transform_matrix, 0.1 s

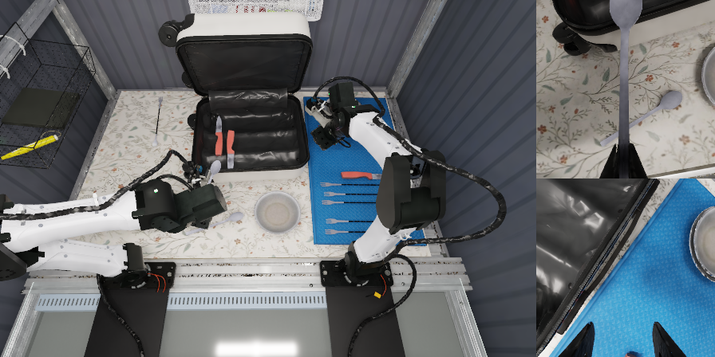R 396 -233 129, 48 13 -87, 55 -81 19, 49. L 146 125 141, 53 -4 -85, -22 -97 -9, 9. Camera -179 -47 827, 52 -1 -86, -1 -100 1
right matrix: 0.677 0.555 0.484 0.396 0.570 -0.811 0.133 -0.233 0.466 0.186 -0.865 0.129; gripper: 0.049
left matrix: 0.818 -0.221 0.531 0.146 -0.236 -0.971 -0.040 0.125 0.525 -0.093 -0.846 0.141; gripper: 0.009

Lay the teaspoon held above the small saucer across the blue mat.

right matrix: 0.756 0.427 0.496 0.381 0.427 -0.896 0.120 -0.214 0.496 0.121 -0.860 0.151; gripper: 0.050
left matrix: 0.780 -0.352 0.516 0.140 -0.333 -0.933 -0.134 0.084 0.529 -0.067 -0.846 0.145; gripper: 0.000
